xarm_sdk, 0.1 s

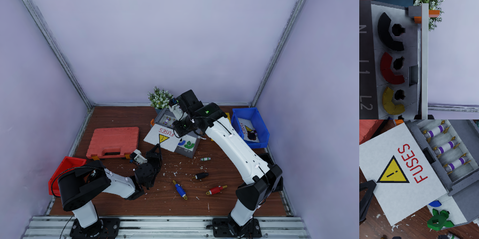R 330 -64 291, 45 33 -83, 59 -81 0, 31. L 321 46 149, 99 -16 -4, 4 0 100, 4. Camera -117 -69 877, 64 1 -77, 0 -100 -1
right.set_servo_cartesian([329.5, -64.4, 291.4, -179.7, -34.0, 35.7])
right.set_gripper_position(294)
left.set_servo_cartesian([320.6, 46.1, 148.8, 92.0, 0.1, 81.0])
left.set_gripper_position(36)

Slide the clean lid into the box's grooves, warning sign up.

right.set_servo_cartesian([329.6, -64.3, 291.3, -179.7, -34.0, 35.7])
right.set_gripper_position(301)
left.set_servo_cartesian([320.8, 49.0, 145.4, 92.4, -0.2, 81.8])
left.set_gripper_position(0)
